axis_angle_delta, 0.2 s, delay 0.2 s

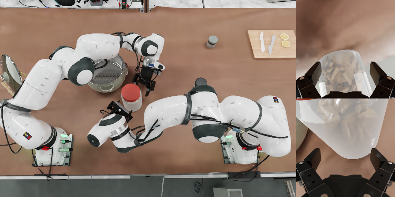R 187 129 49, 70 -30 -65, -57 -78 -25, 88. L 278 41 41, -71 29 -65, -56 -79 26, 88. Camera -223 -5 1148, 39 0 -92, 0 -100 0

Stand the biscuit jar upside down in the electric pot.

right position: 1.4 -1.7 -0.4; rotation: -0.22 -0.76 -0.61 1.0; gripper: 8.8
left position: -2.1 2.4 0.2; rotation: 0.22 0.68 -0.70 1.6; gripper: 8.8
